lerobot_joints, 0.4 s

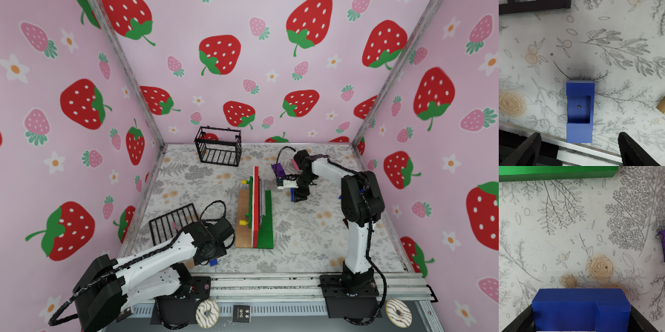R joints 16 120 88 -55 -10 -69, 381 -161 40, 1 19 -98, 100 -7 -1, 72. L joints -50 60 32 -60 -8 -70, 107 209 56, 11 5 -99, 34 -94 -1, 70. Camera -117 65 878, 62 -1 -78, -1 -100 0
{"right_j1.pos": 16.4, "right_j2.pos": 119.8, "right_j3.pos": 88.0, "right_j4.pos": -54.7, "right_j5.pos": -10.2, "right_j6.pos": -69.3, "right_grip.pos": 78, "left_j1.pos": -49.7, "left_j2.pos": 59.6, "left_j3.pos": 31.8, "left_j4.pos": -59.8, "left_j5.pos": -7.6, "left_j6.pos": -69.9, "left_grip.pos": 76}

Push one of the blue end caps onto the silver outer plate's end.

{"right_j1.pos": 7.8, "right_j2.pos": 108.1, "right_j3.pos": 72.7, "right_j4.pos": -42.0, "right_j5.pos": -26.0, "right_j6.pos": -85.5, "right_grip.pos": 33, "left_j1.pos": -49.7, "left_j2.pos": 59.6, "left_j3.pos": 31.8, "left_j4.pos": -59.8, "left_j5.pos": -7.6, "left_j6.pos": -69.9, "left_grip.pos": 76}
